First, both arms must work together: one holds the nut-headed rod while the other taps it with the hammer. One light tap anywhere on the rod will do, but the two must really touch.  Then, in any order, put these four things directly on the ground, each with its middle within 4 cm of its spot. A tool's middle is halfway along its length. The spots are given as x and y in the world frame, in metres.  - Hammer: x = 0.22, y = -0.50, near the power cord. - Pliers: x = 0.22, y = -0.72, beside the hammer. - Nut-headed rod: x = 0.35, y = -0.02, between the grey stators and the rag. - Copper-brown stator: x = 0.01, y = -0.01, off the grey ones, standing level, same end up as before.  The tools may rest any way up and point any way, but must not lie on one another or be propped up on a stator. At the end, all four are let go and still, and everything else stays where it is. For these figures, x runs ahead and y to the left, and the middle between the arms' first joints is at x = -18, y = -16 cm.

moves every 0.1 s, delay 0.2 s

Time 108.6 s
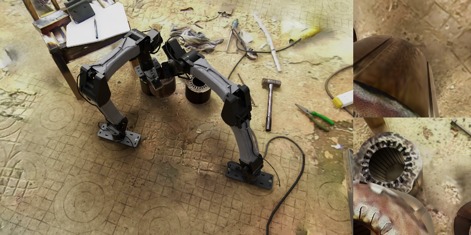C559 R489732448473580554594509534040 L472736436518598496411514456039

R503472499515514511490 L501505476501505496490
R504474504515514510490 L502508480501504496490
R505476510516514509490 L503510485502504496490
R506477514517514509490 L503512488502503496490
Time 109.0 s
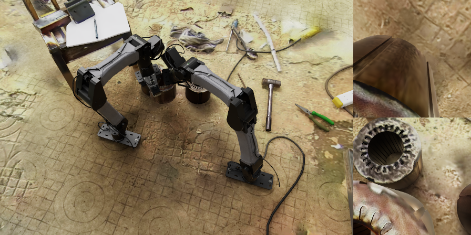C559 R490734440476580555596510527040 L472738428516598494408513462039

R507479517517513508490 L503514491502502496490
R507480519517513508490 L503515492502502496490
R506480521517513508490 L502515492502502497490
R506480521518514508490 L501515491502502497490
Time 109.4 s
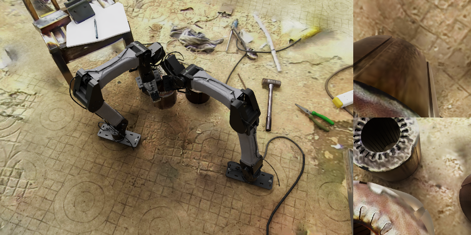C559 R491740436478581555596510525040 L472744425516598493407513465039

R507480521518514508490 L501515491501501497490
R507480523518514508490 L500516491501501498490
R507481524518514508490 L500516491
R508481524519515507490 L500517490501501498490
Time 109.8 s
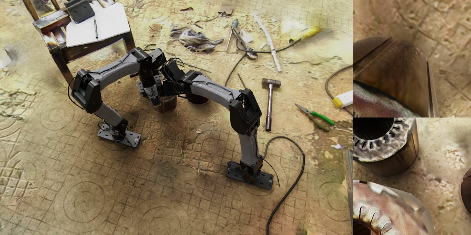C559 R491746434479581554597510523040 L473750424517598493407513467039

R508482524519515507490 L500517490501502499490
R509483525518516507490 L499518490
R509486525518515506490 L499518490500502499490
R510490525517515504490 L499519490
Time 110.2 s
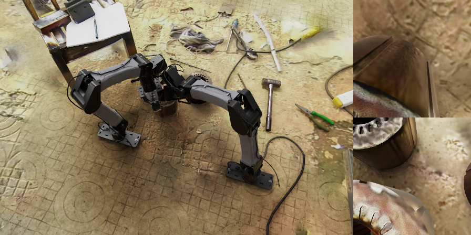C559 R492753432480582554597510522040 L473757422516598492406513468038

R510493524516515504490 L498520491500502500490
R511496524516515503490 L498520491
R511501525515515502490 L497521491
R511505524514514501490 L496523491499501501490
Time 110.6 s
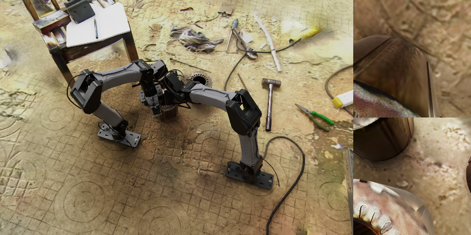C559 R493759430481582554597509520039 L474763421517598492406514470038

R512509525513514501490 L495524492
R512514525512513500490 L494527493
R513523524511513499490 L494534492498501503490
R514530522509513498490 L493540492498501504490
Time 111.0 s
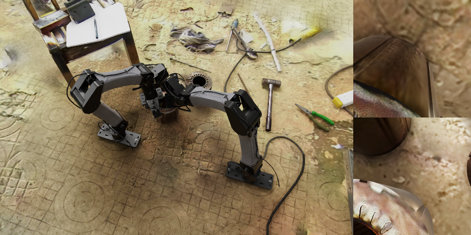C559 R493762429482582554598508520039 L474766420518598493406515471039

R514530522509513498490 L493541493497501504490
R514535520508513497490 L492543493497501504490
R515538518507513496490 L491543493496501505490
R516540516506513495490 L490543493496501505490
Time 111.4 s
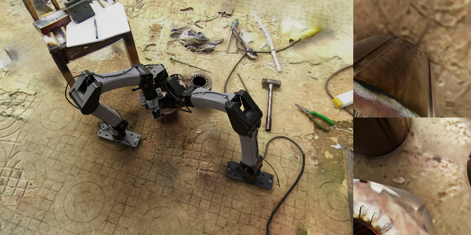C559 R494762429481581555598509520039 L474766419519598494406517471039

R514540513505512495490 L490541494496501506490
R513541510504511495490 L490538494496501506490
R513542507502510495490 L490536494497501506490
R512541506502510495490 L490535495497501506490
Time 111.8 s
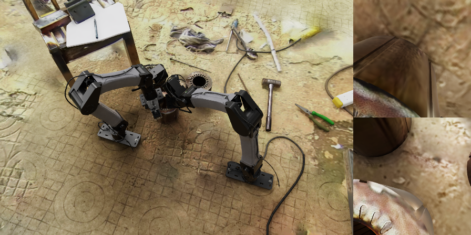C559 R494762429481581556598509520039 L474766419520598494406517471039

R513542504501510494490 L489535494496501506490
R514542502501510494490 L487534494496501507490
R514541501501510494490 L487533493496501507490
R514540500501510494490 L487532493496502507490
R514540501501510493490 L487532493496501507490
R514540500501510493490 L487531494496501507490
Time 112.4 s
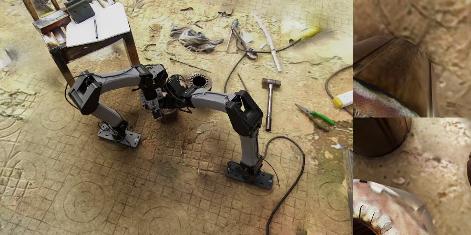C559 R494762429481580556598510520039 L475766419520598494406517471039

R515540500501510493490 L487531494496501507490
R515539500501510493490 L487532493496501507490
R500500500500500500490 L500500500500500500490
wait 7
R504511494497500497490 L498505499499500502490
R507519489494499495490 L496508499499500503490
R509525486492499494490 L494510499499500504490
R509526486492499493490 L494511498499500504490
R511531483490498492490 L493512498499500505490
R513534481488498491490 L492514498499500505490
R514537479487498490490 L492515498498500506490
R515540477487498490490 L491516498498500506490
R516542476486498489490 L490517497498500506490
R517545474485498489490 L490518497498500507490
R518547473484497488490 L489519497498500507490
R519550471483497487490 L489520497498500507490
R519550471483497487490 L489520497498500507490
R519549471483497487490 L489520497498500507490
R519549471483497487490 L489520497498500507490
R519549471483497487490 L489520497498500507490
R519549471483497487490 L489520497498500507490
R519549471483497487490 L489520497498500507490
R519549472483497488490 L489520497498500507490
R519548472484497487490 L489520497498500507490
R519547473484498487490 L489520497498500507490
R519547473484498487490 L489520497498500507490
R519547472485498487490 L489520497498500507490
R519547472485498487490 L489520497498500507490
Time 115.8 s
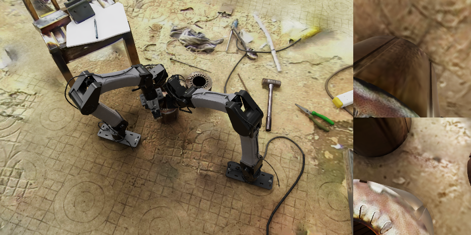C559 R494762429480581556597510520039 L475766419520598494406518471040

R519547472485498487490 L488520497498500507490
R519547472485498487490 L489520497498500507490
R519547472485498487490 L489520497498500507490
R519546473485498487490 L488520497498500507490
R519546473485498487490 L488520497498500507490
R515536479488498490490 L482522493496500510490
R511527485491499493490 L476524489495500513490
R507517490495499495490 L470525486493500516490
R502508495498500498490 L464527482492500519490
R502508495498500498514 L465527482492500519514
R502509495498500498514 L465527482492500518513
R502509495497499498513 L466527483492500518512
R505512492496497494500 L462528483492500520500
R506513490496496493500 L460530484493500522500
R506513490496496492500 L460530485494500522500
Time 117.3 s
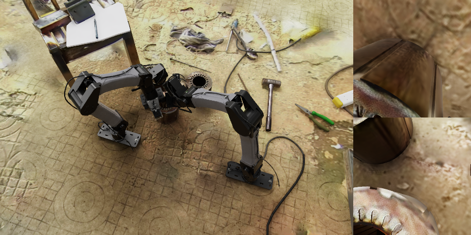C559 R493761430478579557597515517052 L476765419523597493407521471052

R508501487496495492500 L461517488494500521500
R511489484496495492500 L463504490495501519500
R519476485497495492500 L462489495496501518500
R527468485496495491500 L461481498496502517500
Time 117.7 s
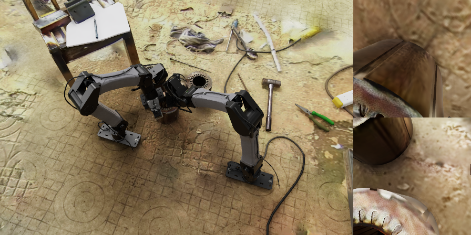C559 R493760430477578558597516516052 L476764419524597493407521470052

R537470489495495490505 L460482504495502516505
R546477493494495488505 L459487506495501519505
R539494491493495486500 L457509495491502523500
R526509487492493484500 L459526486489503525500
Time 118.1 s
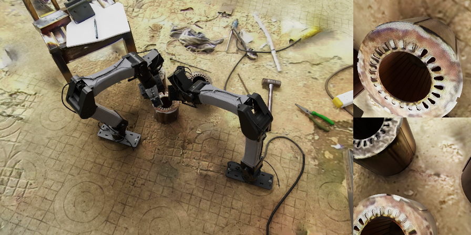C559 R497745431473575561596522516055 L477746426533594502411532469055

R514518483492492484500 L461539481487503526500
R510519482492491485500 L462541482487503526500
R509518483493492486500 L464540484488502525500
R509518484493492486500 L465540485488502524500
